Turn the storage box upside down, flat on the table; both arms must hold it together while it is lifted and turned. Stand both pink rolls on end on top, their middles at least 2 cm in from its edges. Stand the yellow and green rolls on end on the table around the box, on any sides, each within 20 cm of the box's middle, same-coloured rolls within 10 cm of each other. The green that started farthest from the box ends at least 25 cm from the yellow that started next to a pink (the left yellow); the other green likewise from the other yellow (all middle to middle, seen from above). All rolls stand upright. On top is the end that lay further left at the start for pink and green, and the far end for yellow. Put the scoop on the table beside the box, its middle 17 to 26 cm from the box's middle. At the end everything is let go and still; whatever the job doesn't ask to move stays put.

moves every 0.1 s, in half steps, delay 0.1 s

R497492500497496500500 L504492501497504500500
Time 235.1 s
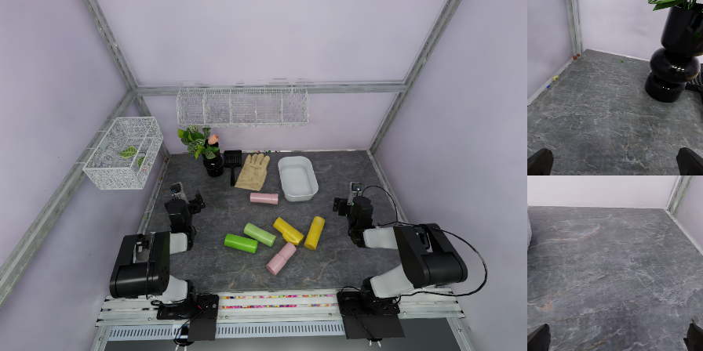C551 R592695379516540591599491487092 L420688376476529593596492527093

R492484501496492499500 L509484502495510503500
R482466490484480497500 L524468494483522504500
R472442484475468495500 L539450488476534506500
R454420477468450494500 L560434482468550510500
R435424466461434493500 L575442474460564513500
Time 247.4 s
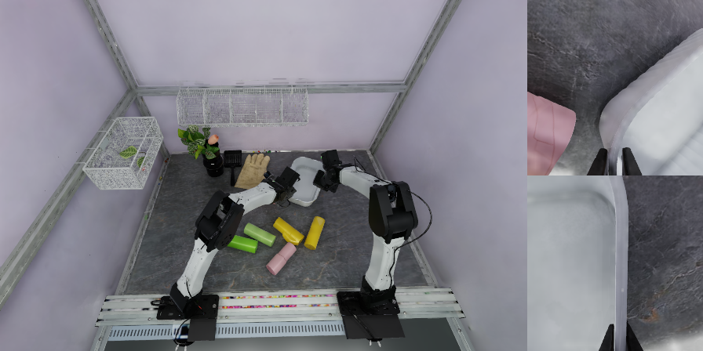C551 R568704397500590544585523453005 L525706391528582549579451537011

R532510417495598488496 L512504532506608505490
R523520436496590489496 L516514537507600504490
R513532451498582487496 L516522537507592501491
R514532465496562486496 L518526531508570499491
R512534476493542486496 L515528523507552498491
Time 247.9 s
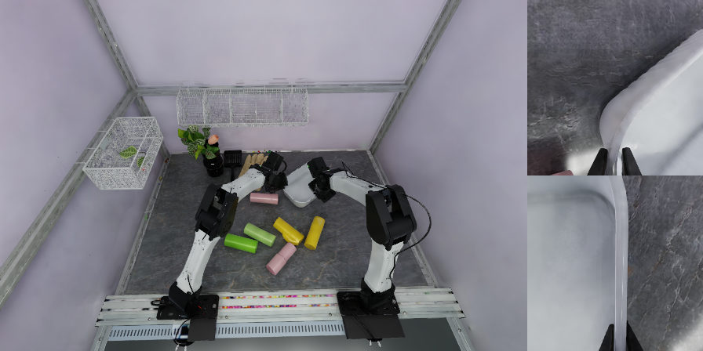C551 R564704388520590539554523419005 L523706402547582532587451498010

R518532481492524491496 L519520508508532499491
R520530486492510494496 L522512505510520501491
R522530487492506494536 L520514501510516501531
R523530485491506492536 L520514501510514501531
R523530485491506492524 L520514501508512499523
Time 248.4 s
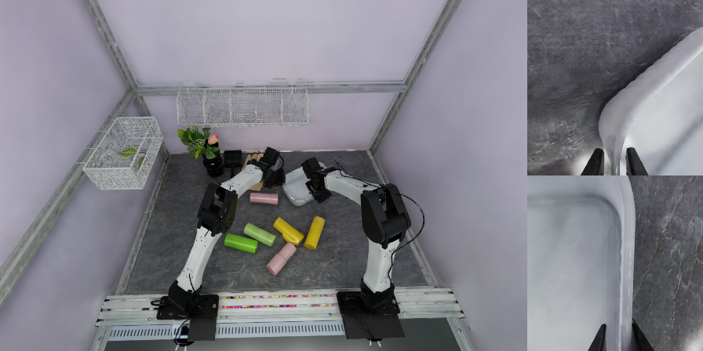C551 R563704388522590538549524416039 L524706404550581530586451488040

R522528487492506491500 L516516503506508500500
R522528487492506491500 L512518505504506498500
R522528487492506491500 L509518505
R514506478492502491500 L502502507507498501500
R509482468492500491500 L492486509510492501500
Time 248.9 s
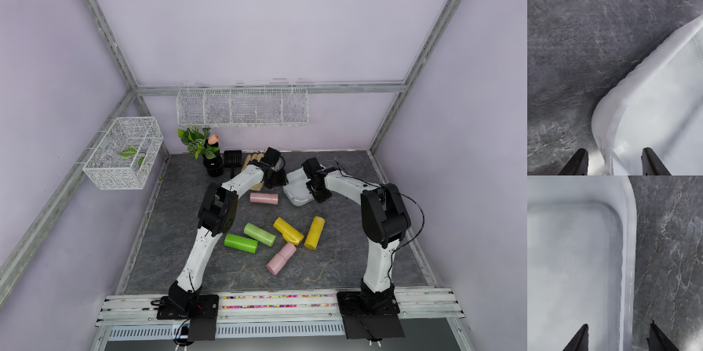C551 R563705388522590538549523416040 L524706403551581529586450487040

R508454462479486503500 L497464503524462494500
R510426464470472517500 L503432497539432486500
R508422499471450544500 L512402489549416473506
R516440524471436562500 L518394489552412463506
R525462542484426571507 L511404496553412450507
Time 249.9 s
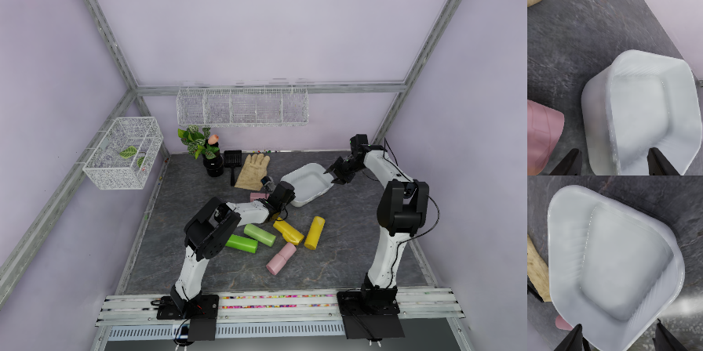C551 R575688405444576532565565460048 L526700386528551581559424527049

R518486565580434555505 L496492499524466463500
R519492561584438553505 L492510509513484482500
R520508557588444548500 L491508511507492495500
R523520553589450547500 L488500511503494500500
R514558530558468534500 L489498509503494500500
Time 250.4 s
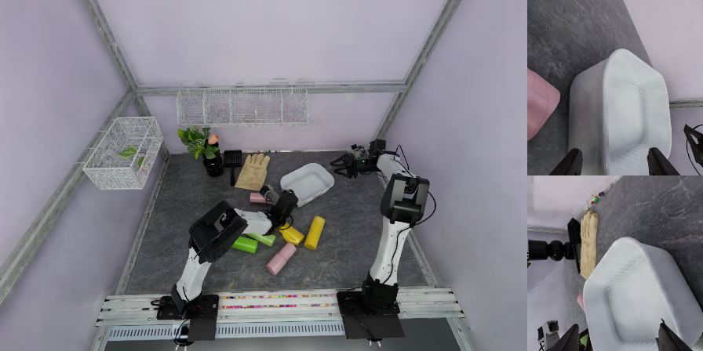C551 R582689416417541537547587510052 L527700384528544586549417527049

R507588511526484519500 L491498508503494500500
R495578496506494508500 L491498508503494500500
R488566492496498502500 L491498508503494500500
R490536494 L491498508503494500500
R491516495495498503500 L491498508503494500500
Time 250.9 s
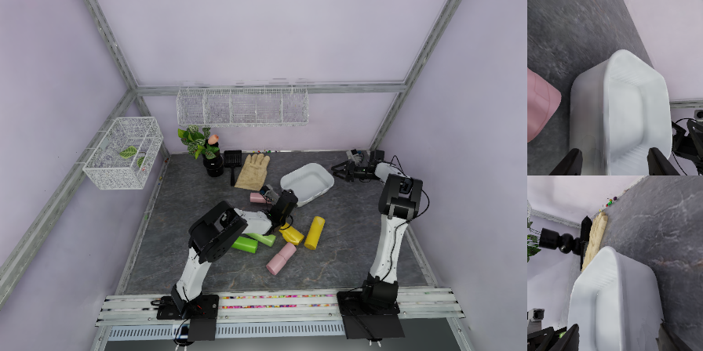C551 R584698418413532537541588523052 L527700385527544586549417527049

R490516494493498502500 L491498508503494500500
R490516494493498502500 L495498506503496500500
R491516495493498502500 L496498505
R491516495493498502500
R491516495495498503500
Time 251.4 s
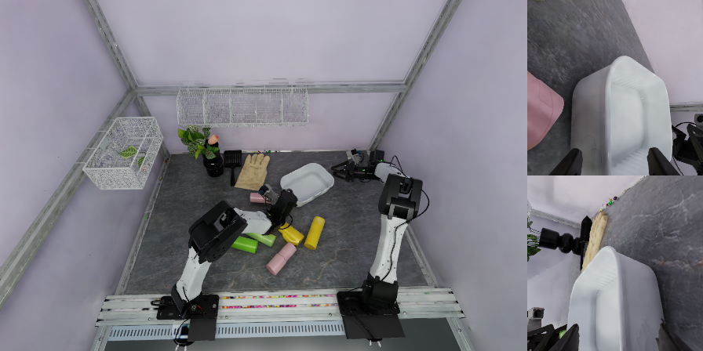C551 R584698418413532537541588522052 L526700385526543586549417527049

R491518495495498503500
R491520495493498502500
R490520494493498502500
R490520494493498502500
R491520495495498503500
R491520495495498503500
R492520494495498503500
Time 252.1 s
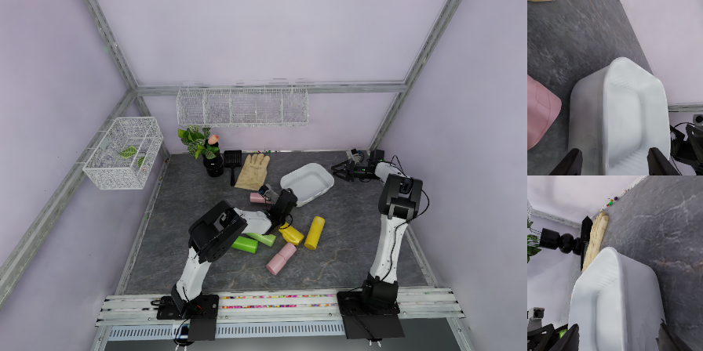C551 R584698418412532537541588522052 L526699386526542587548416527049

R491520495495498503500 L500504500
R491520495495498503500 L500504500
R491520495495498503500 L500504500
R491520495495498503500 L500504500
R492520494495498503500
R492520494495498503500
R492518494
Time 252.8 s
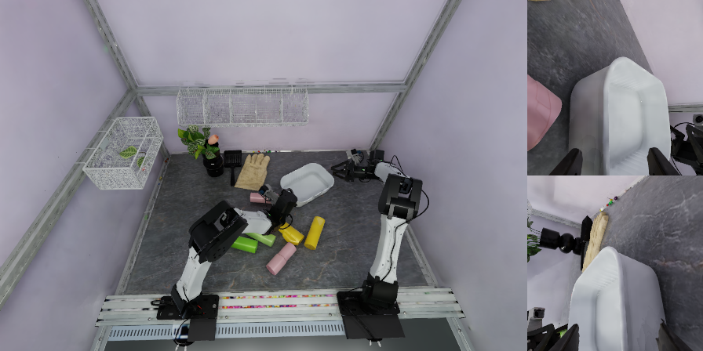C551 R583698418412532536541589522052 L526699386526543587548416527049

R494516495
R494514495
R494514495
R494514495
R494514495
R497514495
R485524503499496502500 L504504508503496497500
R475534511502494501500 L506506518507490495500
R464546514503492500500 L509518523506488492500
R459550518503490500500 L509526523505488494500
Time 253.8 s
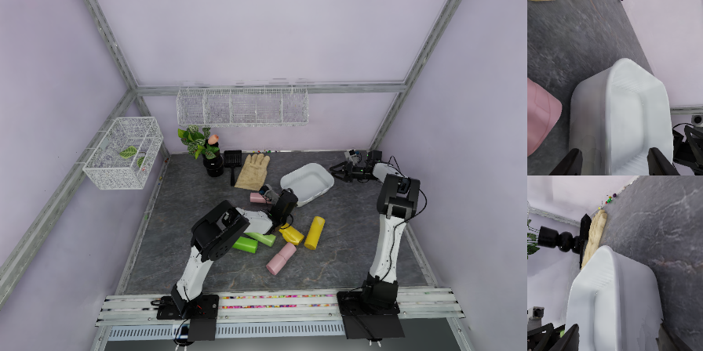C551 R581702419412532534540589523052 L527702388523541588548416527049

R462560507498494499492 L517532520504490493494
R467568498496498499492 L525534516504494493494
R478544492497500500491 L525528511502498494492
R488522492498502499500 L522520505501502496500
R495526490496502499493 L516514500500504494493
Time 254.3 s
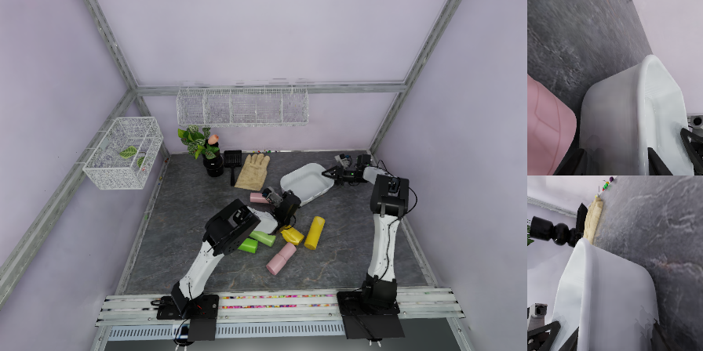C551 R574708420410529531538589525042 L528710391520541589547416528040

R493540484490500499494 L515520495497506497494
R484542476487498502495 L528512492498510493500
R472544468483494504500 L537506490499514489500
R463540463481492507500 L549492489502516486500
R452536454477488509500 L556478490503520481500
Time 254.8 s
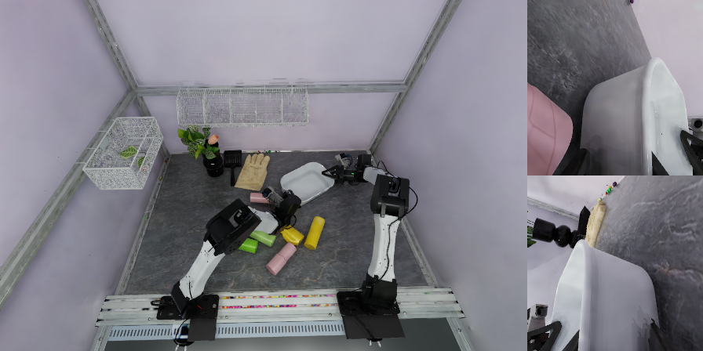C551 R574708420410529532538589526040 L528709392519540590547416527038

R449530454477488512489 L557466491505520478490
R447522455477486512490 L560454491505522475490
R447514455478486513490 L562444492506522474490
R445508453474486515492 L562436492507520470490
R459502452473492514492 L562430492503528471490
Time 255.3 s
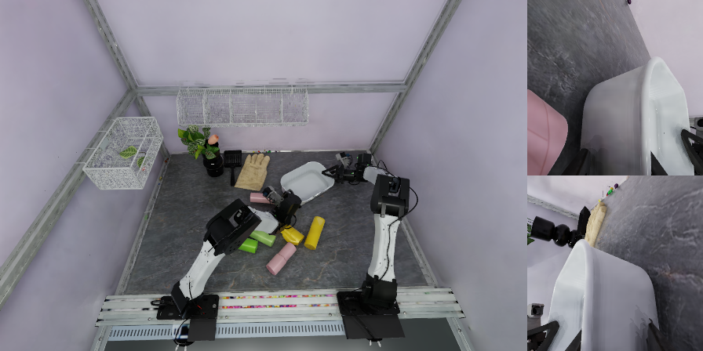C551 R575707421410529532539587529037 L528709392518539590549417526036

R472496453470496511492 L560424494498536475490
R483480443465500510490 L573402494495556472490
R492464435463502510490 L590378493490572468493
R497446432464504511504 L596360492493580465494
R499426433468502512500 L597342491497584463495
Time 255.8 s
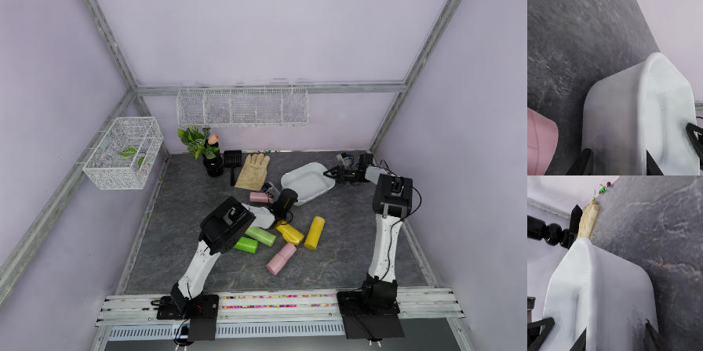C551 R578707418414537535546585524032 L529708394532550580556422527032

R496408449490500512500 L592332491508582462500
R490402463507496511500 L585328493519580466506
R484408463517494511505 L577352492525578471500
R479416463521492510500 L573376494528578476500
R470424461521488512500 L570384489532572480514
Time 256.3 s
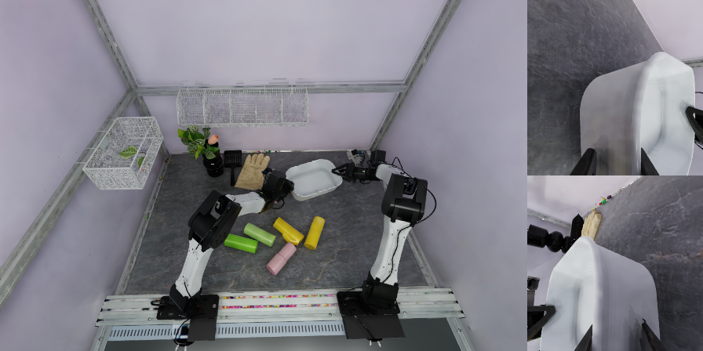C551 R584696414417538542550583525027 L531698399558551564558419511028

R464424462522484514500 L571392484534568482500
R460432466518484516500 L569410477530556483494
R459440468513484516500 L566426475523546485486
R453446468509482518500 L567438468516538485492
R452454470504482517500 L568436466514534480500
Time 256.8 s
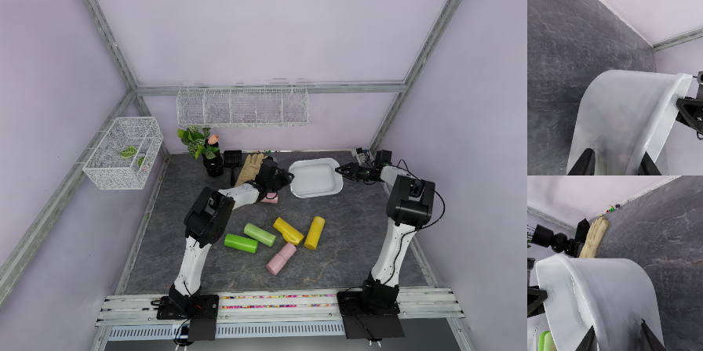C551 R586691413418535545552579532027 L531692402568546557559420493030

R452456470503482518500 L569434465512530479500
R452456470503482518500 L568434463512530479500
R452458470501482517500 L567436465512528479500
R451458469501482517500 L567434465512528479500
R451458469501484517500 L567434465512528479500
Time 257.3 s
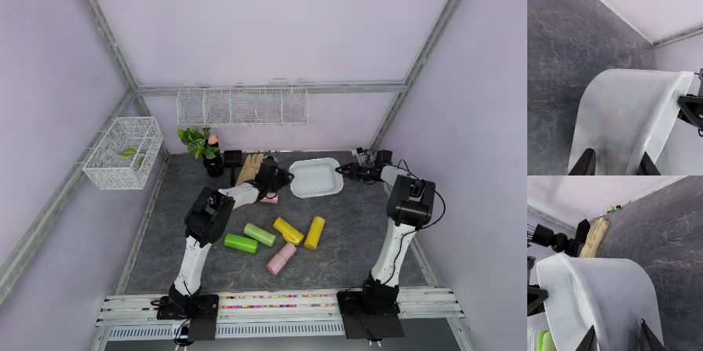C551 R586691413418535545552579533027 L531692402569546556560420493029

R452456470500484518500 L567434465512528479500
R453450468506482518505 L568430466517534480495
R458442467509482518500 L567424468521540481495
R460432466524480515500 L570404476543554484500
R463422463538476514500 L574384484563564485507
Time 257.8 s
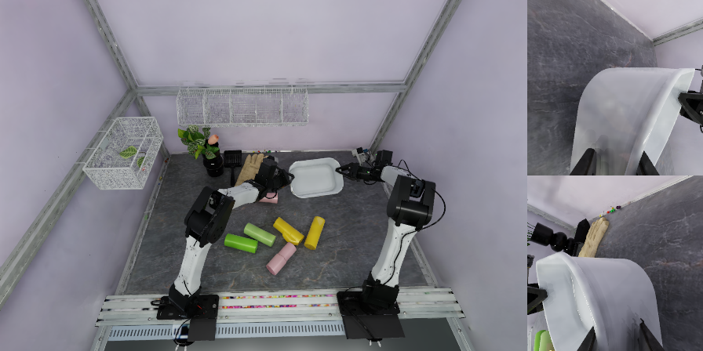C551 R587690412418534547553576537025 L532691403572545553561422483027

R461420462549474510500 L573384486574566487500
R460422463554472507500 L571388484580564489500
R456430465557472501500 L571398479582562491500
R455434470558474497500 L569408475583562492514
R458440475559476490514 L571416469583560495500
